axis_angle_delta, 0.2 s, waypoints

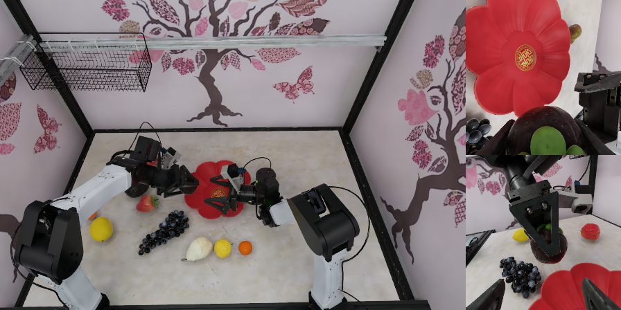R 339 5 153, 16 99 -5, 98 -16 -13, 82. L 361 76 147, 17 -71 -68, -2 -69 72, 60. Camera -124 -58 889, 64 -1 -77, -2 -100 0

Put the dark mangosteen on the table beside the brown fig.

right position: 0.1 0.1 0.5; rotation: 0.02 -0.79 -0.61 1.2; gripper: 8.2
left position: -1.1 -0.1 0.6; rotation: -0.59 0.00 -0.81 0.9; gripper: 3.1
